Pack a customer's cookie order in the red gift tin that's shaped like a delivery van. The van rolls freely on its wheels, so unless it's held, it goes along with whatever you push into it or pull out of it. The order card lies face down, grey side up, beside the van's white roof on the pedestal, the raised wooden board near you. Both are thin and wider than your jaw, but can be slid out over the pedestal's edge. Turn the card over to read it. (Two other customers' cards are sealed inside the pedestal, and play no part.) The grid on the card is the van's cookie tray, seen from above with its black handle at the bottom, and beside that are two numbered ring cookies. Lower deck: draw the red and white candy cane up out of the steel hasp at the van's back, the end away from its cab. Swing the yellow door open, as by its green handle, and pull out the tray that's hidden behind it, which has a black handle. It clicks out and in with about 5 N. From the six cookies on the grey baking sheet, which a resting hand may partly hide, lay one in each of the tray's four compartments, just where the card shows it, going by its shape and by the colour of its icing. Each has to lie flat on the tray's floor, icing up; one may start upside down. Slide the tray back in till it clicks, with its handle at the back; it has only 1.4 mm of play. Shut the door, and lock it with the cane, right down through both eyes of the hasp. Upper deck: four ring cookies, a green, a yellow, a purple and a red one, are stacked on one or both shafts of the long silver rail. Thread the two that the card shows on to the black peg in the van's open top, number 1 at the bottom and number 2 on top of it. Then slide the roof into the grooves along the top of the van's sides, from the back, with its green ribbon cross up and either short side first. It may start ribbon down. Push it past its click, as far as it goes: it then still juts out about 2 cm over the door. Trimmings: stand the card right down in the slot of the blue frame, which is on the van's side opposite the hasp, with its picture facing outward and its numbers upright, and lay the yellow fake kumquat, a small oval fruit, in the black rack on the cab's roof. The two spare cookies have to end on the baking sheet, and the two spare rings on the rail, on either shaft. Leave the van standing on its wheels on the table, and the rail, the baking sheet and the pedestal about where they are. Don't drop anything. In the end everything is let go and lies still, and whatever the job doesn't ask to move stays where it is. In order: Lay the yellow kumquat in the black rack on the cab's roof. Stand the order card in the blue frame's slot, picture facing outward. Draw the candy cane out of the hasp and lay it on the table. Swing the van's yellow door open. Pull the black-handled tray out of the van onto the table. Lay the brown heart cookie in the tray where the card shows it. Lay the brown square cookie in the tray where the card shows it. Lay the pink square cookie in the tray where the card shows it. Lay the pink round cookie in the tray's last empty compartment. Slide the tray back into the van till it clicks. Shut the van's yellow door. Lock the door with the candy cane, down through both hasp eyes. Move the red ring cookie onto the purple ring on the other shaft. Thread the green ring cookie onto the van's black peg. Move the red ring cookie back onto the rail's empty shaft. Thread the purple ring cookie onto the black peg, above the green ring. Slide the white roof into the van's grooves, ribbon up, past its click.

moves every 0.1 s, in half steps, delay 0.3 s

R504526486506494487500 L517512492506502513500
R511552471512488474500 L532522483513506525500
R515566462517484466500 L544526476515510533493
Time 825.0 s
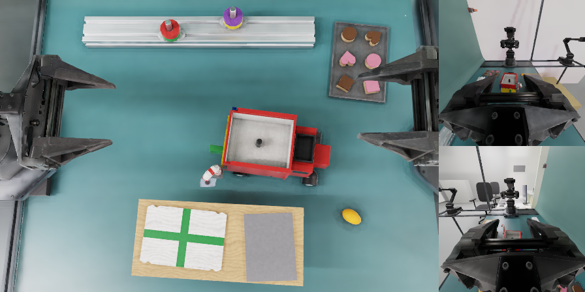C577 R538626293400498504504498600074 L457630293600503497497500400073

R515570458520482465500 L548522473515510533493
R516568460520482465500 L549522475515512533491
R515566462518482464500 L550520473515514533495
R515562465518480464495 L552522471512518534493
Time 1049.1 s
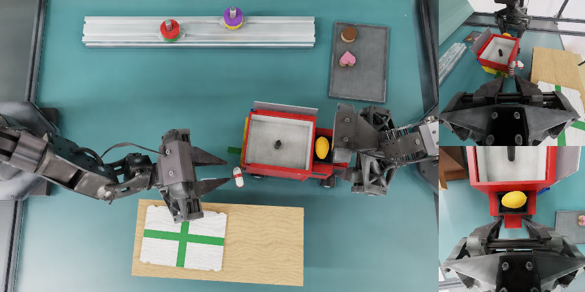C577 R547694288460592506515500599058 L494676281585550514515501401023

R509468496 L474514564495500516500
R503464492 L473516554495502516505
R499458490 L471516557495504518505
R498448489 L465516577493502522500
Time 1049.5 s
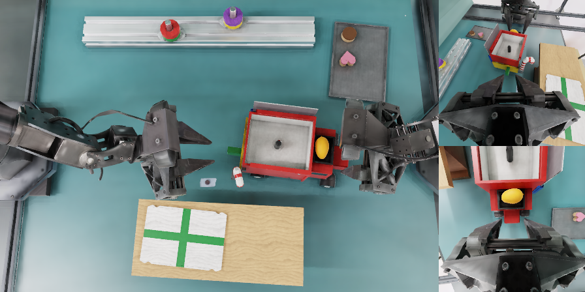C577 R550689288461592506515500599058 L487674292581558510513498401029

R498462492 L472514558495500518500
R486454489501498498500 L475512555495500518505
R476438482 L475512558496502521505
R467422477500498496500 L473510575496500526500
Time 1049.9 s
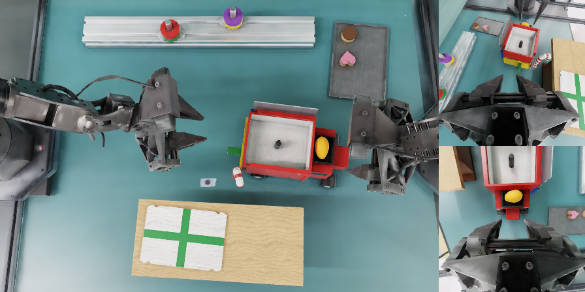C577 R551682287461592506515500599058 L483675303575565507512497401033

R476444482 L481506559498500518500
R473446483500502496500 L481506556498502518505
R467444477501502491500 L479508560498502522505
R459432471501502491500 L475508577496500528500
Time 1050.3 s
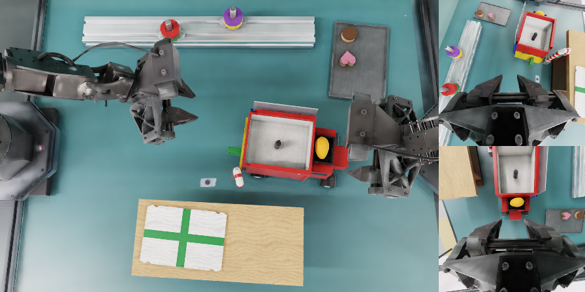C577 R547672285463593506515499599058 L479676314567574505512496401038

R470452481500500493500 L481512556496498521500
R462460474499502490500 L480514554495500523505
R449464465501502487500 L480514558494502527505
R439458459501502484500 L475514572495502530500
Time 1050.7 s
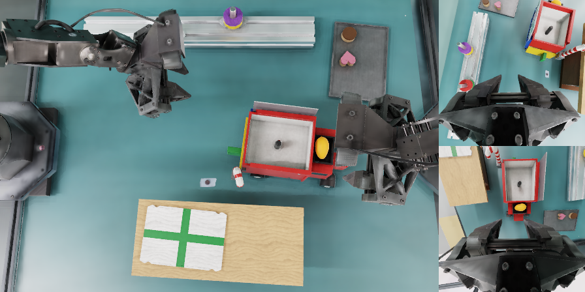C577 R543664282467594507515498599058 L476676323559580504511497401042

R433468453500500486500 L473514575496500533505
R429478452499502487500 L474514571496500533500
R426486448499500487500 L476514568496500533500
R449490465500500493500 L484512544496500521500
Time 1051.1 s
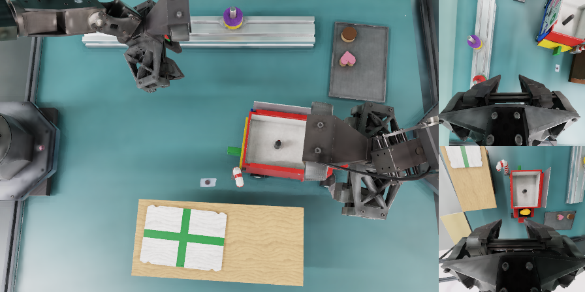C577 R535657276475597507515496599058 L473676334547588502509497400047

R450494466499502494495 L485510542496500521500
R440492460498502496495 L484510547497500527500
R430494450497502493500 L480510558497500531500
R453494463 L483510541498498522500
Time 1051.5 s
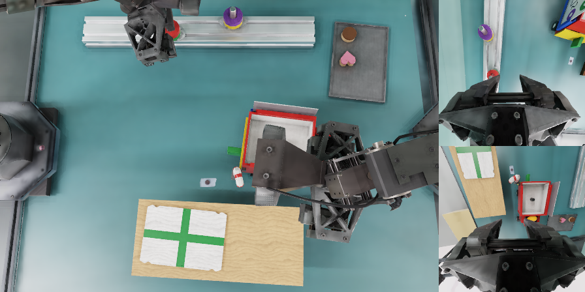C577 R525656269482598507515495599057 L469677344533595501508498400051

R452496464498502496500 L486526534496498517505
R443500459496502495500 L488544530498498518505
R431504452496500495500 L487554535497498519500
R432516450494498491500 L489538524498498515500
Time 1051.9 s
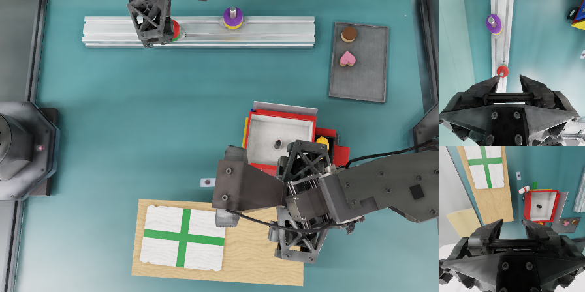C577 R515656263487599506515496599054 L467678352519598501507499400051

R437526453493496488500 L492520512497498508500
R443528459496496488500 L496510502
R460518470497496493500 L500506500
R472518480498498496500 L498508499
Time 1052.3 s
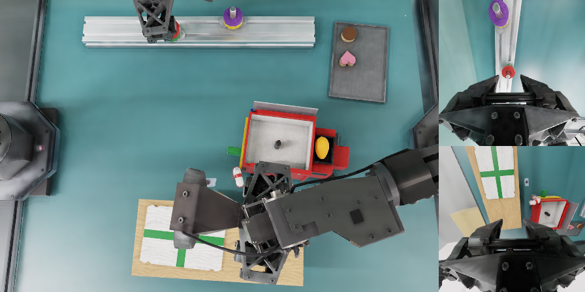C577 R505660256493600504515497599054 L465684357511599501507500400055

R480518483496498500500 L498508499
R485520486 L498506499
R486514489497498501500
R488508490
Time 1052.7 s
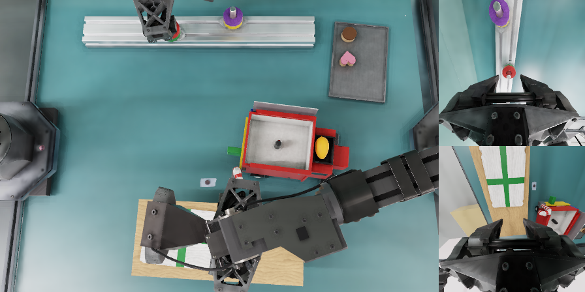C577 R498666252499600503513498599054 L465684358510599500507500400055

R489504491497498501500
R489500491
R488500492
R490500494
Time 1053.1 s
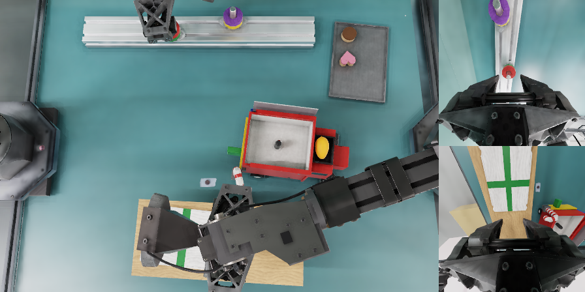C577 R497671250501600502513498599054 L465685357510600500507499400055

R490498494
R492492495
R493488496
R495486497
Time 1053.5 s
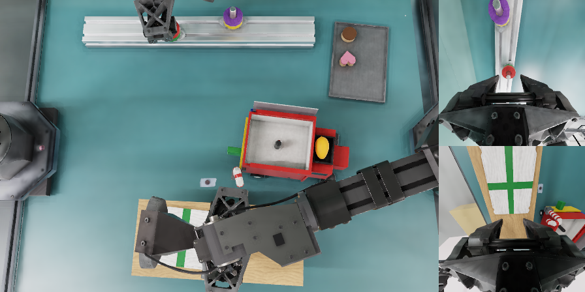C577 R496674249502600501512499599054 L465685357510600500507499400055

R496484495
R496486495
R498488496
R499490497
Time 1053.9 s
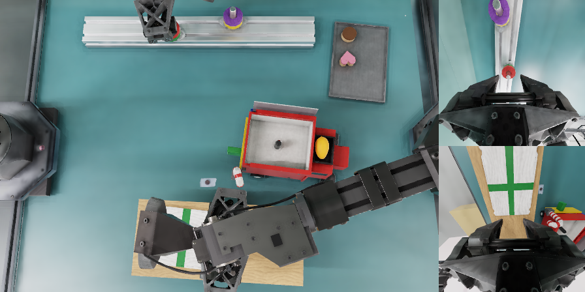C577 R495674249502600501512499599054 L465685357510600500508499400055

R500494500
R500494500
R500494500
R500494500
R500494500
R500494500
R500496500
hold
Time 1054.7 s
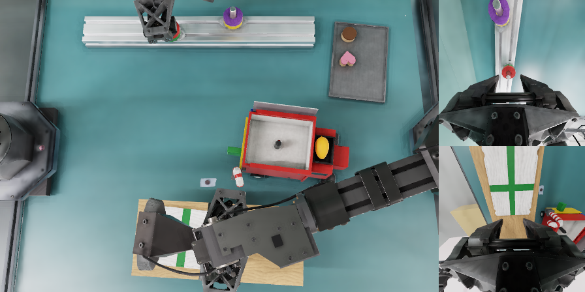C577 R495674249501600501512499599054 L465685357510600500508499400055

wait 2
L498508503
L497514505501498498500
L496518507
L493522503
L492526497
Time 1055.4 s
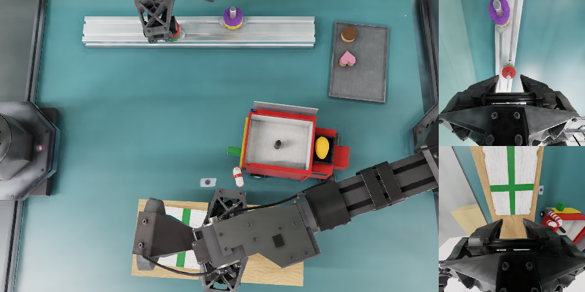C577 R495673249500600501512499599054 L465685358510599500508499400055

L492526495
L492526495
L492520495
L492514495
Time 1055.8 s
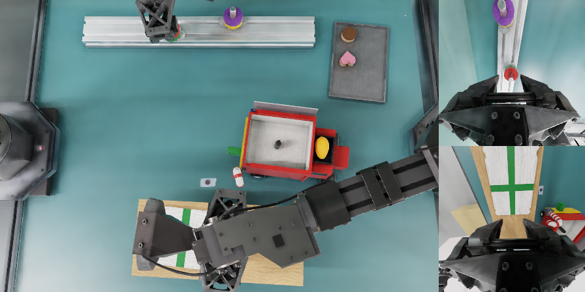C577 R495673249500600501512499599054 L466687359511599501509500400055

L493510493
L492510495
L492510495
L493510493
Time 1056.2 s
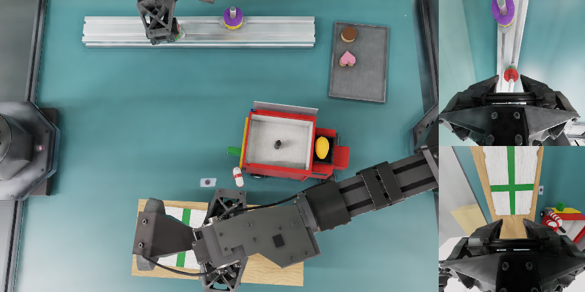C577 R495673249500600501512499599054 L466688359511599501509500400055

L495506497
L498504496
hold
hold
hold
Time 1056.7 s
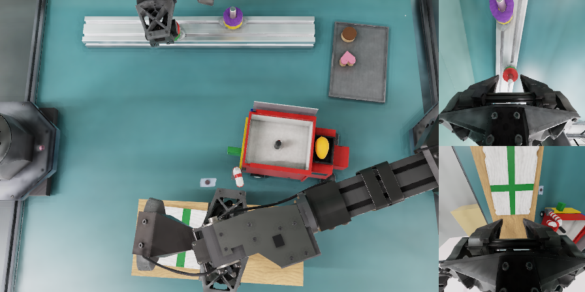C577 R495673249500600501512499599054 L465689359511599501509500400055

hold
L500500500500500500470
L499500502500500500470
L500500500500502500480
L500500500500500500486
L499500502500500500486
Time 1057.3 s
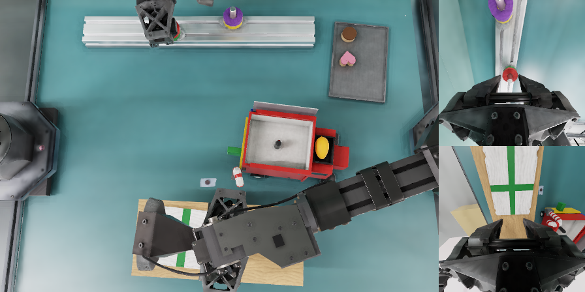C577 R495673249500600501512499599054 L465690358511599500509500400040

L500500500500500500486
L502478501
L502454501
L505432503
L508416505
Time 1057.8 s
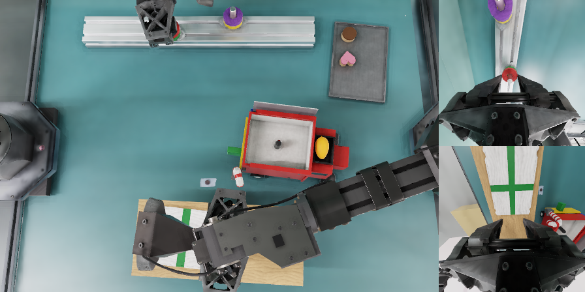C577 R495673249500600501512499599054 L464690358510600500508499400040

L508432505
L507456507503498495490
L510448506503498495490
L513428509505500496490
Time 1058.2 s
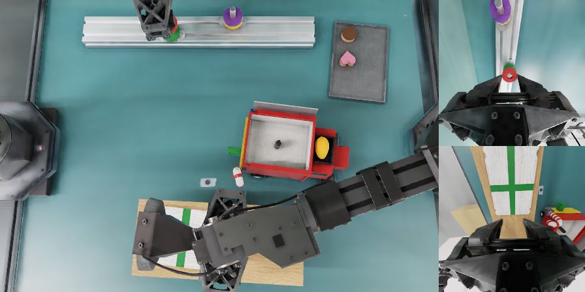C577 R495673249500600501512499599054 L464682358509600498508498400040

L541428514505502496490
L566440519503506495490
L567462514502506497490
L575478510501508498490
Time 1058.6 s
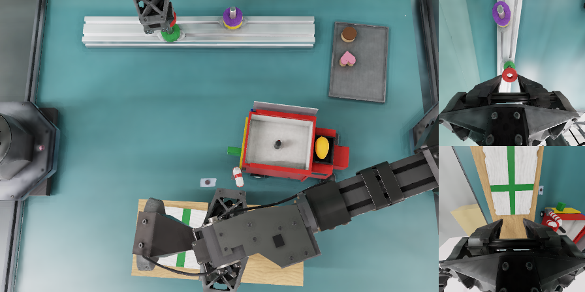C577 R495673249500600501512499599054 L465676358508600498508497400040

L579484510501508498490
L578484512502508497490
L561486505502506497490
L552488504502504497490
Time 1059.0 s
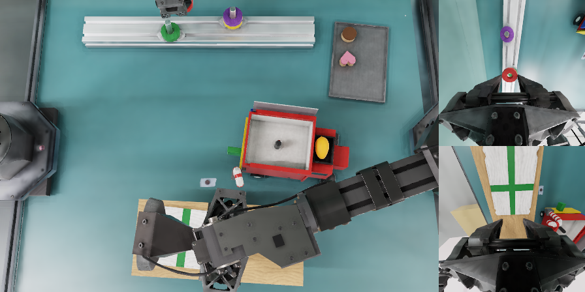C577 R495673249500600501512499599054 L477671362509600498504497400040

L546490506504504498490
L543490504505504496490
L537490502503504495490
L533488500503502495490
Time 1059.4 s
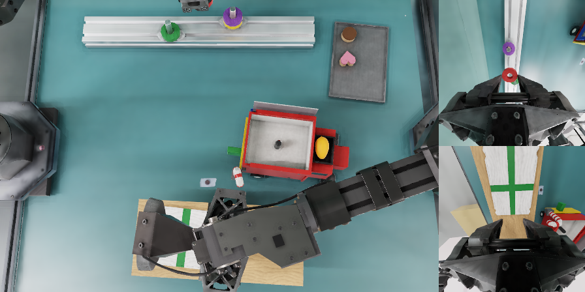C577 R495673249500600501512499599054 L485672364508600497501497400040

L531488500
L530486498
L530486498502504497490
L528488497502504497490
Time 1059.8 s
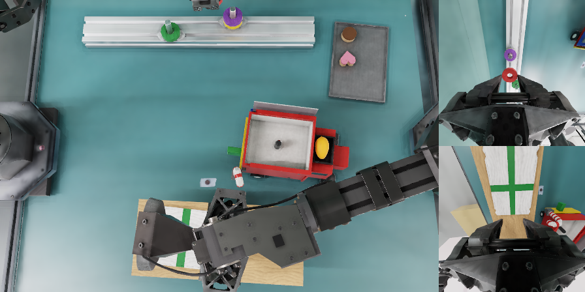C577 R495673249500600501512499599054 L488673365509600498500498400040

L521486497
L517486496
L512482496
L512484496
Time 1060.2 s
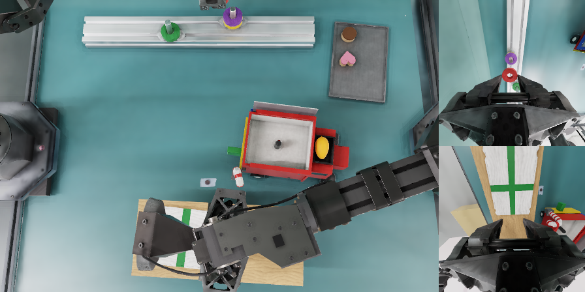C577 R495673249500600501512499599054 L491673366509600498500498400040

L512484496
L512482496
L512486493
L506492494
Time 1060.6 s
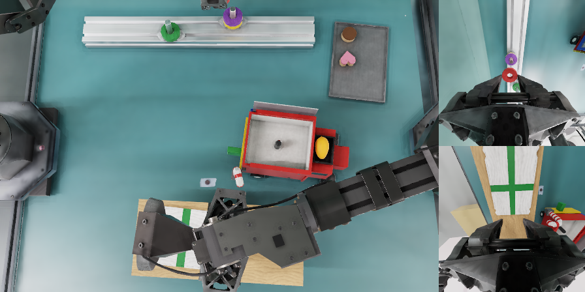C577 R495673249500600501512499599054 L492673366509600498500498400040

L504494498
L500494500
L501494503
L499494502
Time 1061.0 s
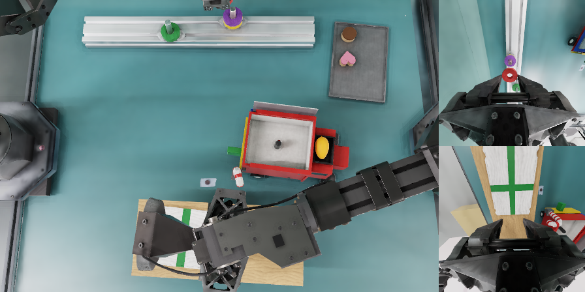C577 R495673249500600501512499599054 L493672365510600498498498400040

L499494502
L499496502
L499496502
L499496502
L499496502
L499496502
L499496502
L499496502
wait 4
L514508500
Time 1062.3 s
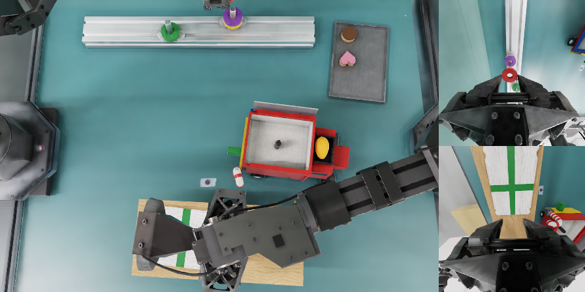C577 R495673249500600501512499599054 L493671365510599499498499400040

L527514498
L524518499
L516538494
L512546493
L510550495
L506550494
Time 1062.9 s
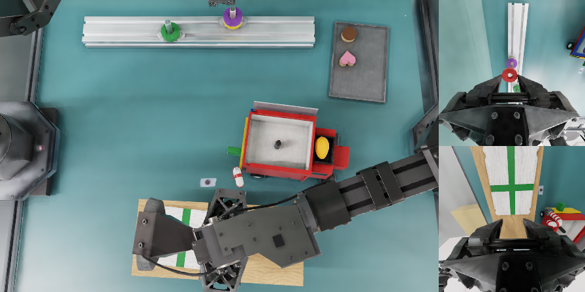C577 R495673249500600501512499599054 L496670366512599500499500400040

L503548492
L501548491
L499550490497500505490
L499550490497500505490
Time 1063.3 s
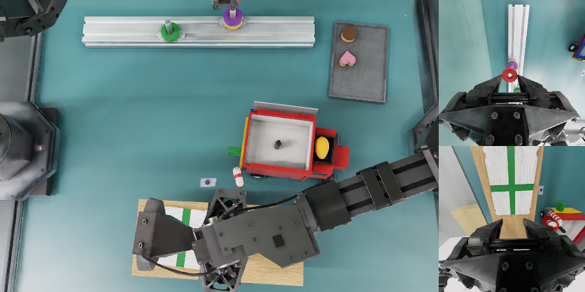C577 R495673249500600501512499599054 L497673366513599501499501400040

L500546488497500505490
L500536488496502507490
L498534489496502507490
L498532489496502507490
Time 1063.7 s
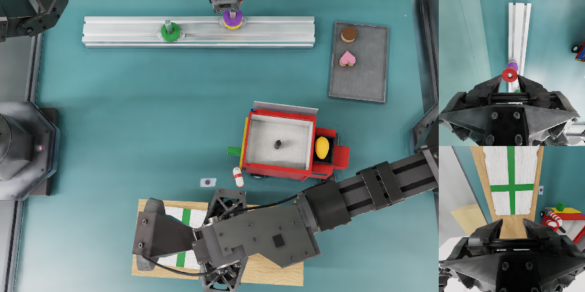C577 R495673249500600501512499599054 L498676366514599501499501400040

L499530490497502505490
L499530490497502505490
L498524492
L499516494
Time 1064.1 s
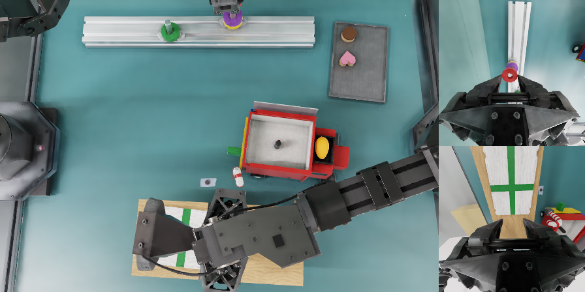C577 R495673249500600501512499599054 L498677366513599501499501400040

L498508499
L498504499
hold
hold
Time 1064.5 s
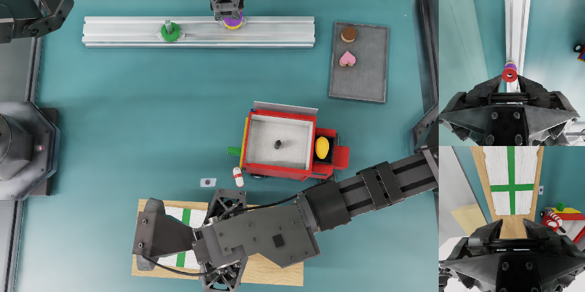C577 R495673249500600501512499599054 L498680365511599499499499400040

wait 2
L499506502
L501510503
L501512503
L501514503
L500516500
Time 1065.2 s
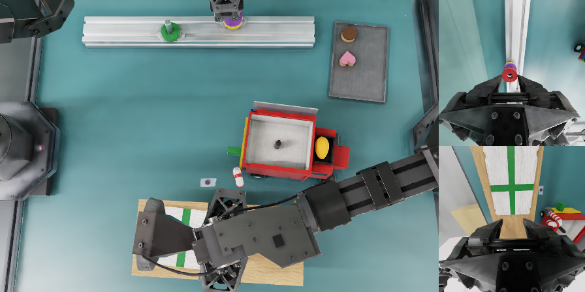C577 R495673249500600501512499599054 L497681365511599499499499400040

L497520501
L499514502
L499514502
L499516502
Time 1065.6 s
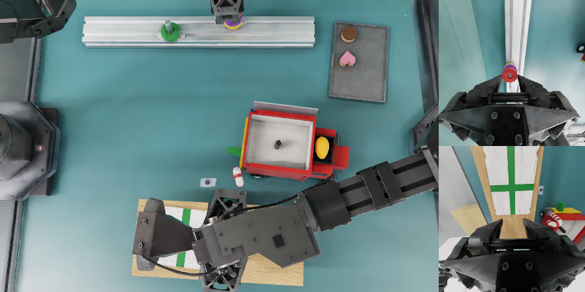C577 R495673249500600501512499599054 L498684365511599499499499400040

L499512502
L499508502
hold
hold
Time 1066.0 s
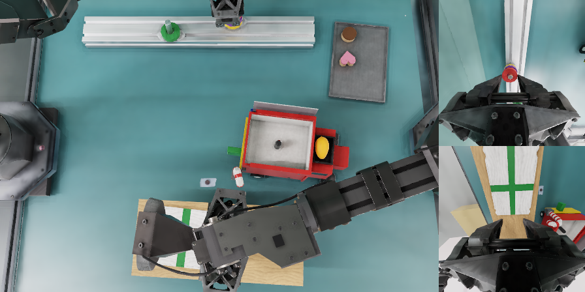C577 R495673249500600501512499599054 L498686365511599499499499400040

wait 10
L500498500500500500514
L500500500500500500508
L500500500500500500505
hold
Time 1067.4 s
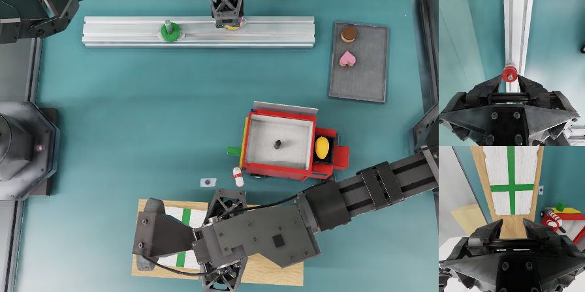C577 R495673249500600501512499599054 L498686365511599499499499400041

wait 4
L500474500
L500446500
L496428502
L493418503504502498500
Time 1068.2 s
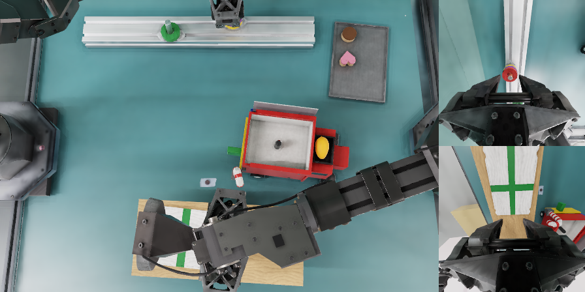C577 R495673249500600501512499599054 L498686365511599499498499400047

L468436498504514500500
L442456494503524502500
L440476493503520502500
L434488496503518502505
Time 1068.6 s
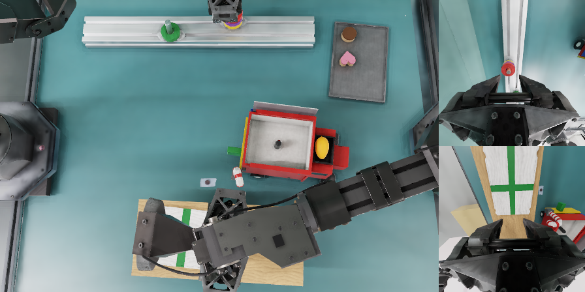C577 R495673249500600501512499599054 L495679364508600497495498400047

L427494492504522505505
L433494493505520503500
L432496492503522502500
L432498492503522502500
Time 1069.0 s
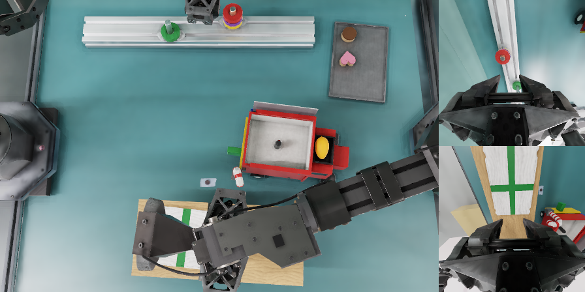C577 R495673249500600501512499599054 L484679361503600497479498402051

L435498494503520502500
L453496499502512501500
L468506498503508499500
L477512499503506499500
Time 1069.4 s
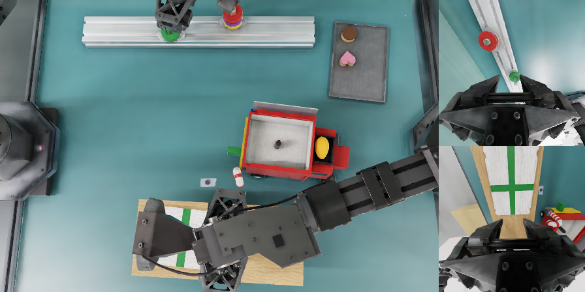C577 R495673249500600501512499599054 L473681359500600498466498406052

L481514500
L483512501501504498500
L483508504
L486506503
